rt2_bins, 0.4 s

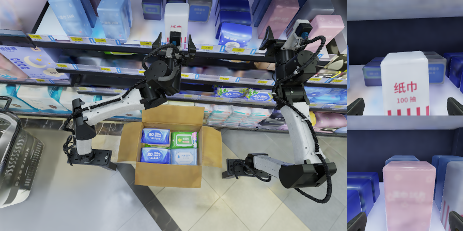R 406 -372 493, 98 0 18, 0 -100 0, 93. L 339 0 495, 98 0 18, 0 -100 -3, 93. Camera -149 -21 966, 39 1 -92, 7 -100 2

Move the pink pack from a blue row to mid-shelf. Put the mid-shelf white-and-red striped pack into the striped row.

0 140 126 126 127 128 127 0 136 127 126 128 128 128 1
